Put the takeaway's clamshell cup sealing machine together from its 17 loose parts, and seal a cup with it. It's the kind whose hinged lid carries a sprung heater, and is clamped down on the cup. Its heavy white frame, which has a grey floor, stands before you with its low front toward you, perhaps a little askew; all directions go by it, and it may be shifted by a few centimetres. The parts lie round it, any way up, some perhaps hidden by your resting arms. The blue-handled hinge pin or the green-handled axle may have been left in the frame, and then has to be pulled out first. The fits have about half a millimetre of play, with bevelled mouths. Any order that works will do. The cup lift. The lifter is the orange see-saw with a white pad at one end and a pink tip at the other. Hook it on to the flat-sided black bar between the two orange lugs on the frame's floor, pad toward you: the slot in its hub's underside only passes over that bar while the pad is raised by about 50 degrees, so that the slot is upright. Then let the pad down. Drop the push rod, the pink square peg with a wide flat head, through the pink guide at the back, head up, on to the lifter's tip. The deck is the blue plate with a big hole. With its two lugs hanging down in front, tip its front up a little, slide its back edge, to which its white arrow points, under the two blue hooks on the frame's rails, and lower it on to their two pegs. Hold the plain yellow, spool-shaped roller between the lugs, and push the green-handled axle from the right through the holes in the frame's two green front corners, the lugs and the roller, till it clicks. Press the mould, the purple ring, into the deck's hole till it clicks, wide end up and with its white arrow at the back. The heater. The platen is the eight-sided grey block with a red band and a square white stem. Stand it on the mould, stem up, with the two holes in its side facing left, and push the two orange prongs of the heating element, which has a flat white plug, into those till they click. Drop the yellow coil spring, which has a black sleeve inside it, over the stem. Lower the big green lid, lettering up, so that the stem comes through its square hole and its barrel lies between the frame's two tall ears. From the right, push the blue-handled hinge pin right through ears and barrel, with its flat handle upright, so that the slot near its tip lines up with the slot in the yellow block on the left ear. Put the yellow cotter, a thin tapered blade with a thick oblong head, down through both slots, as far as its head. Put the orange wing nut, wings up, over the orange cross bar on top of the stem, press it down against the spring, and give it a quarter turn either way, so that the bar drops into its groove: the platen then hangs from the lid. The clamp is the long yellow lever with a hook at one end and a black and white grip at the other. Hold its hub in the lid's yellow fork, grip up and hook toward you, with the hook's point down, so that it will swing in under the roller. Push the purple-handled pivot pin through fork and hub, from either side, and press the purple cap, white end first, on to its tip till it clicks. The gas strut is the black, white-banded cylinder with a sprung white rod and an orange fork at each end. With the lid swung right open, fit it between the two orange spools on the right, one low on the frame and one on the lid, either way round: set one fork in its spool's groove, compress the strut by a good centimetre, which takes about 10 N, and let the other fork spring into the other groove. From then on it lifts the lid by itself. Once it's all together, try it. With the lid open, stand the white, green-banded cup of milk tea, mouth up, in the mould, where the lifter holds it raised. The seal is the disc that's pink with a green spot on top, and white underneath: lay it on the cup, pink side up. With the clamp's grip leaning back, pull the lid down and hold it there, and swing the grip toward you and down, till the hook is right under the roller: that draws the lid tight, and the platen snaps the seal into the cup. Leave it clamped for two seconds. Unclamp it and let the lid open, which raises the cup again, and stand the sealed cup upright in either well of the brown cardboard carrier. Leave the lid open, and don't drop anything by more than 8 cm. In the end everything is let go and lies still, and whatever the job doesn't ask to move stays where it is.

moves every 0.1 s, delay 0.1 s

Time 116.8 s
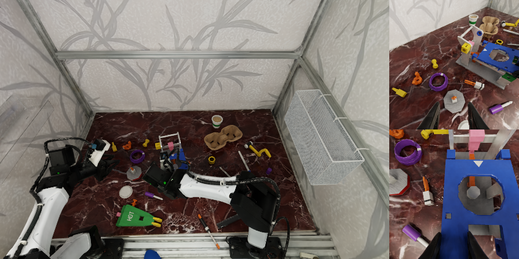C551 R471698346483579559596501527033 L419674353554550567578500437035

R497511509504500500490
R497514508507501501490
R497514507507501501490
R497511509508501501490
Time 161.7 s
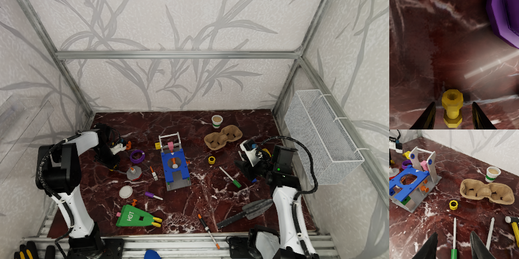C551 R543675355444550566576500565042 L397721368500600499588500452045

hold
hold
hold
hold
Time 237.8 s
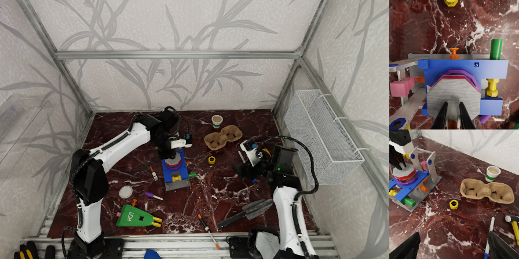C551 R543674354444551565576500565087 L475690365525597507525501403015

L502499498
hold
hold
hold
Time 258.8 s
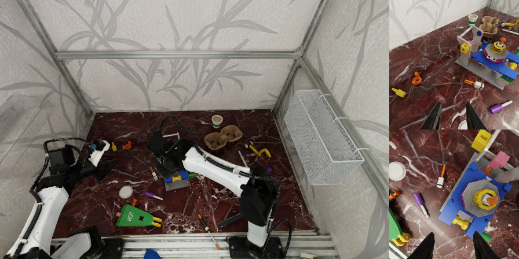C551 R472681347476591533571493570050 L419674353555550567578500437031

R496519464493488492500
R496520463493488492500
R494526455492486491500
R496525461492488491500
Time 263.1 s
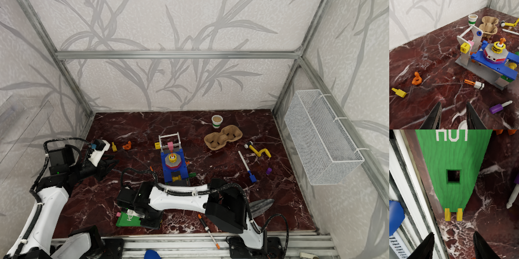C551 R462708305496600501515499599050 L419674353555550567578500437031

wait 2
R500509500
R499516500
R499522500
R501523499
R502521499
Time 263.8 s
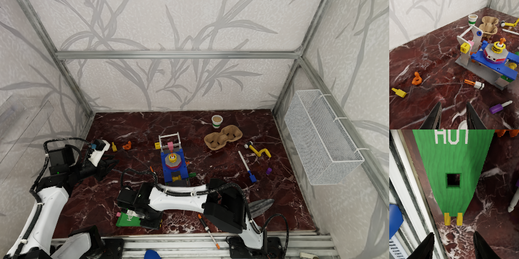C551 R461710305495600502515499599050 L419674353555550567578500437031

R500518499
R500516499
R501516499
R502516499
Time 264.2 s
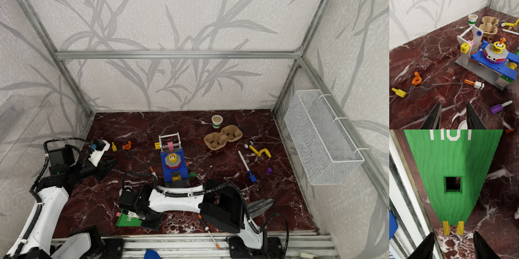C551 R461714305495600502515499599050 L419674353555550567578500437031

R502516499
R502516499
R502514499
R502511499
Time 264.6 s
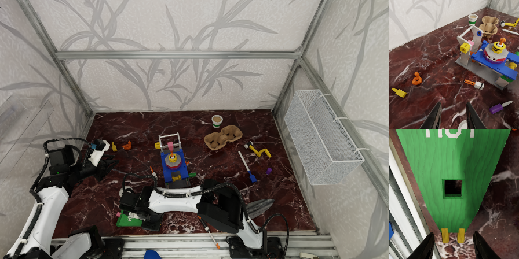C551 R461716305495600502515499599050 L419674353555550567578500437031

R502509499
R503508498
R504508498
R504508498
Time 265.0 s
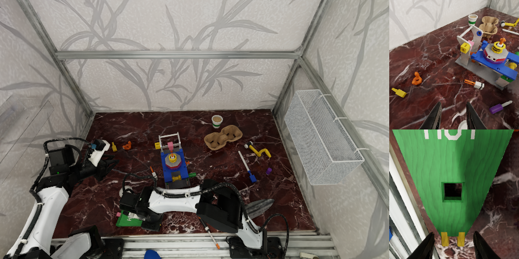C551 R460717305495600502515499599050 L419674353555550567578500437031

R503506499
R501503499
hold
hold
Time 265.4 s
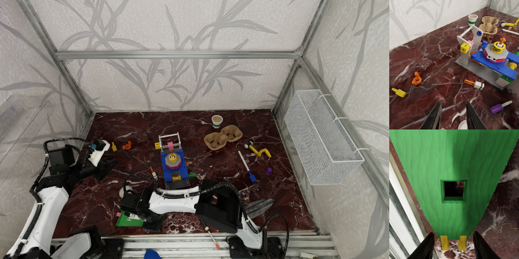C551 R461719305496600502515499599050 L419674353555550567578500437031

hold
R501500500499500500460
R501500501499500500460
R500499501499500500469
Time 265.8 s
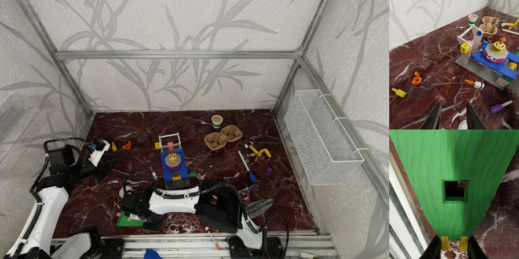C551 R461719304496600502515499599032 L419674353555550567578500437031

R501500500499500499473
R501499500500500499473
R501499500500500499473
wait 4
R500490501 L501499501508502504500
R500481501 L502498501515504508500
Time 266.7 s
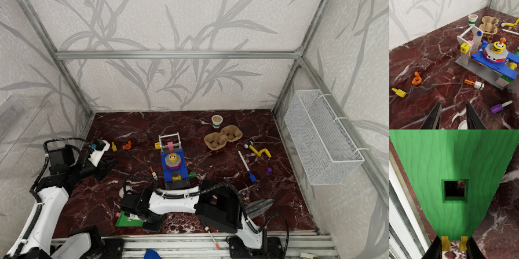C551 R461719304496600501515499599028 L419674353555550567578500437031

R501470503 L504497502521506511500
R501462504 L506495504525507513500
R504459515502503504490 L509493506524507513500
R508456525503506506490 L509491507523506512500
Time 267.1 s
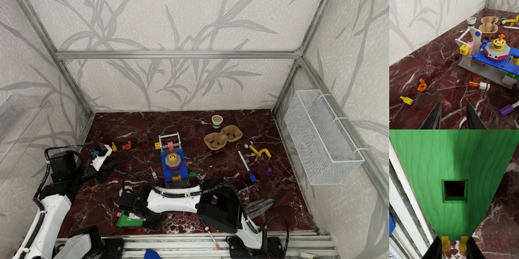C551 R462715304500600500515500599028 L420675352554545571574514435031

R510454534504509508490 L508490508522505511500
R510454540506511509490 L508490508521504511500
R509455540507511509490 L510491507521503511500
R510458540508512509490 L511490507521503511500
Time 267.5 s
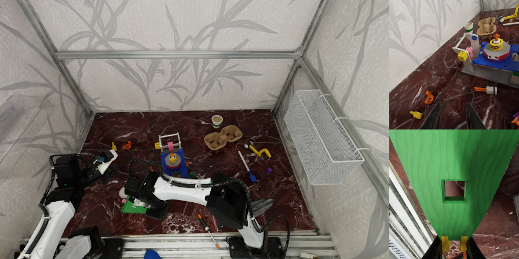C551 R467706313499600501525499597028 L425674353556536575566535434031

R506466529507508508490 L506491507516501508500
R509466529508509508490 L506490508516501508500
R512465531509510508490 L508490508517501508500
R516461536510512508490 L513492506519502509500
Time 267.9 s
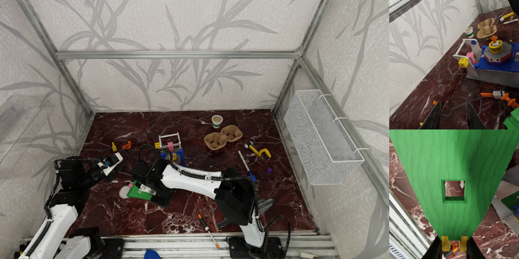C551 R471701322497600504534497594028 L429672354557529577560549437031

R512466529509510508490 L508493506515500507500
R515466529509511507490 L508491507516500507500
R517466529509511507490 L510489508518500507500
R522464533510513507490 L515491507519501508500
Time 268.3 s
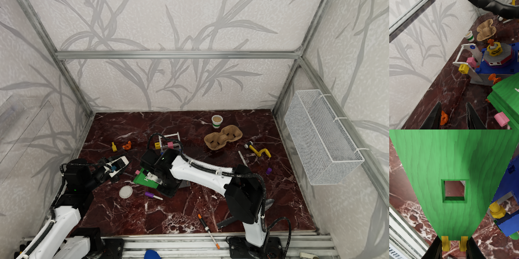C551 R477695330496600508543494590028 L433672354559523578553561441031

R516467528510510507490 L509493506515500506500
R519467528510511507490 L509490507516499506500
R522467526510511507490 L512488508518499507500
R527465529511513507490 L519490507519501508500
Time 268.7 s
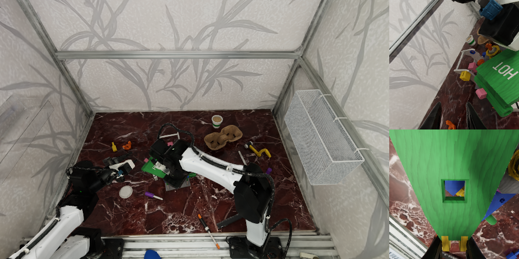C551 R483690338495599512552492585028 L438671355561517578547571448031

R521469524510511506490 L511491506515499506500
R525471522510512505490 L510488507517499505500
R528473521510512504490 L513487507518499506500
R533470523511514505490 L521489506519501507500
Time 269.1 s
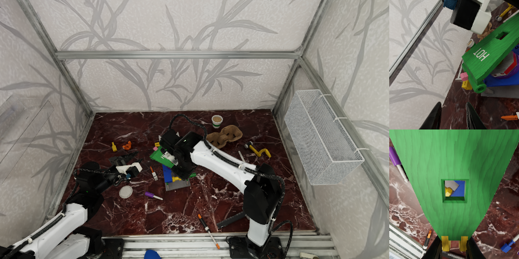C551 R491685344495598517561489579028 L444671356563512577539580455031

R527473519510512504490 L513490505516499505500
R529473517511513504490 L512487506517499504500
R532475516511514503490 L515486506519499505500
R538473517512515503490 L522487505520501506500
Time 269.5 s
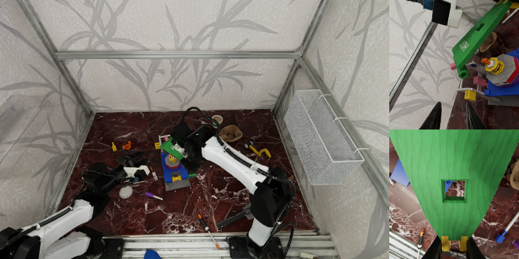C551 R499680349495597522569487572028 L450670356565508575533587462031

R543470520512516503490 L529485505524501507500
R543469521512514503490 L533480507528501508500
R529476515510510503490 L538476509531502508500
R515482510509505502490 L539468511534502507500
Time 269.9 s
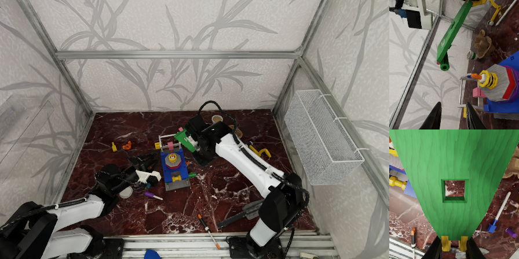C551 R512674354498596528579484559028 L462674356571505570519595474031

R504486506508502502490 L539464512535502506500
R501487505507501502490 L537465510534502506500
R501487505508501502490 L525470508527500504500
R500487506508501502490 L521474507524500503500
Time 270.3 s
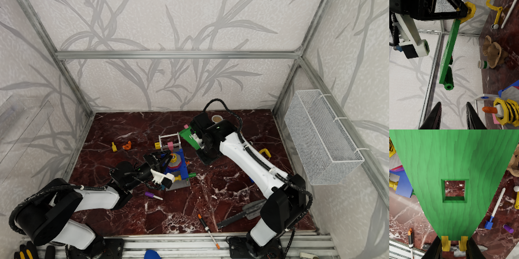C551 R515673355500596528581484557028 L476670358577495564507600499031

R500488506507501502490 L519479507521500503500
R498491505506500502490 L520482507519500503500
R497496505504500502490 L518484506516501502500
R497499504 L514484505515501501500
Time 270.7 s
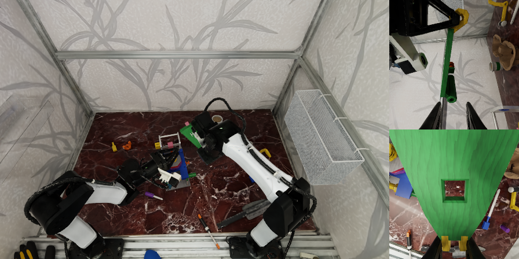C551 R515670355499594533581482556028 L482668360578490561502599514031

R498501502 L512486505513501501500
L511487504512501501500
L511488503511501501500
L512488503510501500500
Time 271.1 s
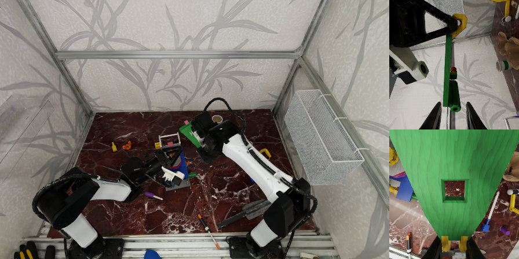C551 R515670356498594535581481555028 L485666362580487559497597525031

L512489504510502500500
L509490503508501499500
L506490502506501499500
L503490501504500498500
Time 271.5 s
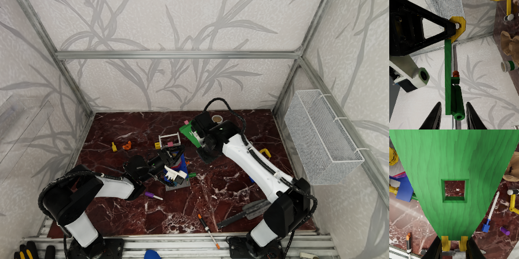C551 R515670357498594535581481555028 L488666363581486557495595530031

L503490501504500498500
L503490501503500497500
L503490501503500497500
L502492501503500497500
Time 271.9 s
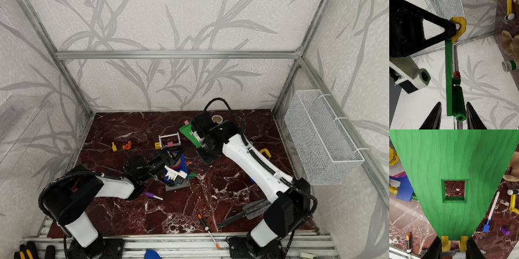C551 R515670356498594535581481555028 L488666362581485556495595532031

L501496501
hold
hold
hold
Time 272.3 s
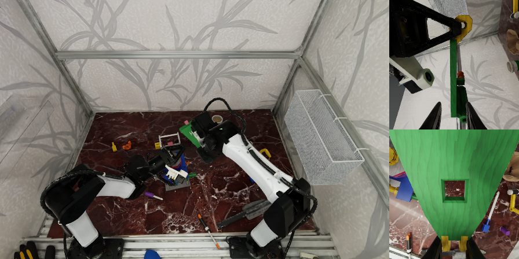C551 R515670356498594535581481555028 L489664363581482556497594534031

hold
hold
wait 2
L507498506
L514496510
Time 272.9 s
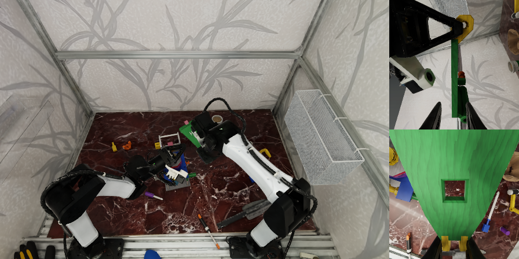C551 R515670356498594535581481555028 L489663363581481555498594535031

L517496513500499500500
L511502510
L508507510497497502500
L507508510497497502500
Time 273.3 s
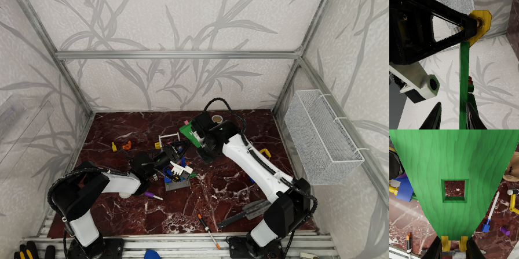C551 R515670356498594535581481555028 L494660365581478554500593538031

L508506510497497502500
L507506510497498502500
L505506508497498502500
R498500499 L505505508498498502500
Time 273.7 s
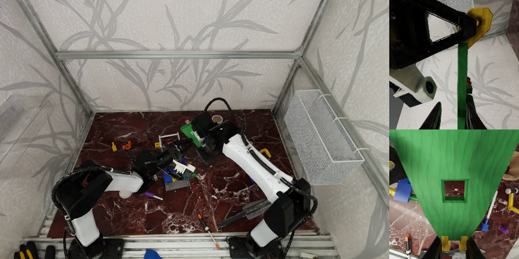C551 R515670357498593535582481554028 L496660367581478554500593537031

L505506508497498503500
L506506509497498503500
L504507507497498503500
L502508505498498502500
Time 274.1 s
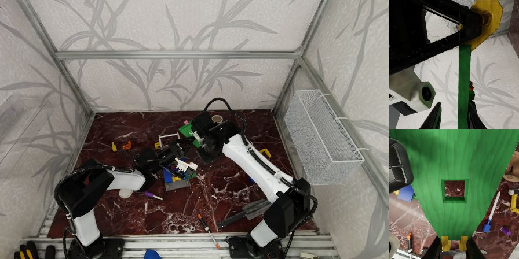C551 R514670356497594535581482555028 L498659369581478554501593537031

L500508504498498502500
L500508504498498502500
L499505504498498502500
L499504503498498502500
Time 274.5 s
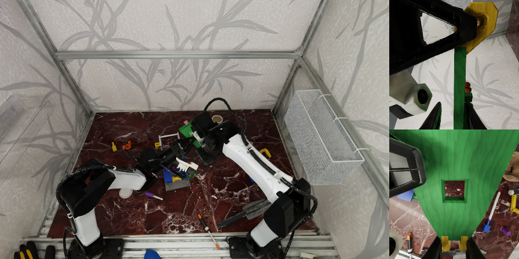C551 R514670356497594535581482556028 L499660369581479555500593536031

L499504503499498502500
L499502502
hold
hold
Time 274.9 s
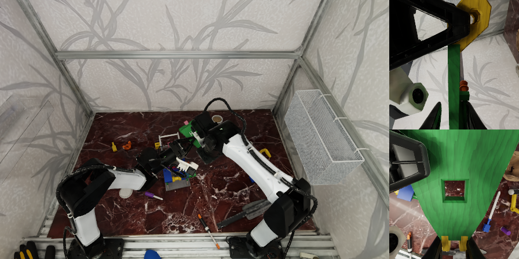C551 R515670356497594534581482556028 L499661370580481556498594535031

hold
L500498499
L500497499
L500497499
L500497499
L500497499
L500497499
L500497499
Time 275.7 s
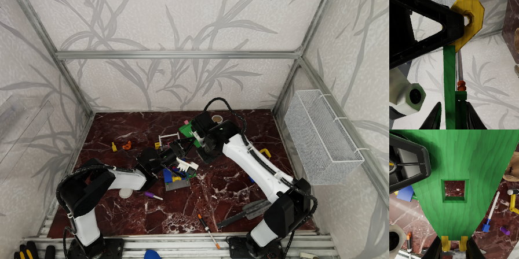C551 R515670356497594535581482555028 L499662370580481557497594535031

L499497500
L499498500
L499497500
L499498500
L499498500
L499498500
L499498500
L499498500500500499469
L500498499500500499469
L500498499500500499488
L500500500500500500492
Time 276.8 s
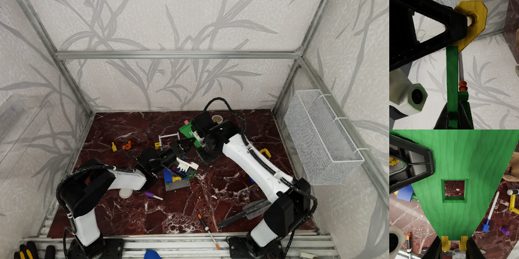C551 R515670356498594535581481555028 L499661370580481556498593535010

L499500500500500500491
L500500500500500500491
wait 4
R500501499500500500514
R500501499500500500512
R500501500500500500511
R500500499
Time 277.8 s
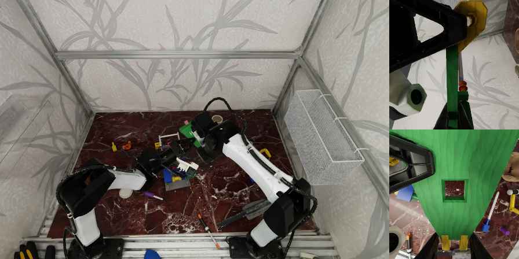C551 R515670356498594535581481555040 L499661370580481556497594535010

R500492496
R501483493
R501475489 L490498500495506500491
R502473486 L480497499491511501491
R506481484500499501500 L467499498487515502491
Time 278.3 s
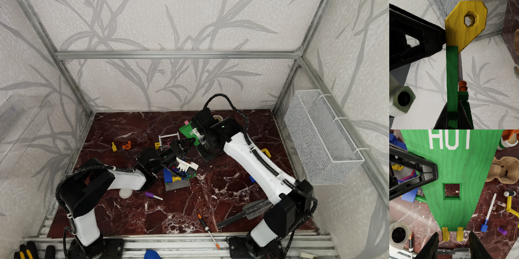C551 R514665357496593537581482555040 L499662370581482556497594534010

R510488484502499504500 L459506496486517503491
R511492486503498505500 L466515492485517504491
R515497489506497509500 L470526489484518504491
R517502496509496512500 L470531487483519504491
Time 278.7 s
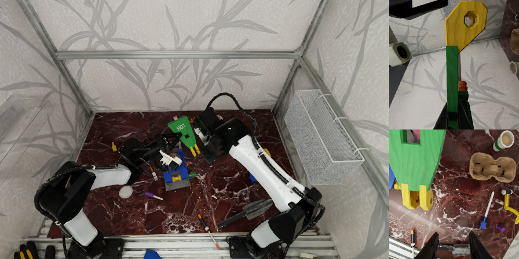C551 R516660353493591540581482555040 L484657372586486548501597526010

R518507499509495513500 L468531488484518504491
R519509503512493515500 L471535488484519504491
R519510506515491517500 L475540487484520503491
R514509506514491515500 L484539486485517503491
